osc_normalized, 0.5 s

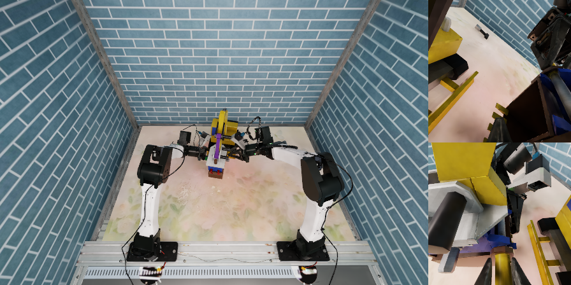R 405 -27 152, 14 90 -42, 98 -19 -9, 22. L 443 51 88, -2 -98 -20, -78 -11 61, 0. Camera -130 62 874, 64 -1 -77, 0 -100 1

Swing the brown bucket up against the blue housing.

[-0.052, -0.128, -0.005, -0.004, 0.008, 0.021, 0.01, 0.001, -0.002, 0.002, 0.000, 0.000, 0.000, 1.00]
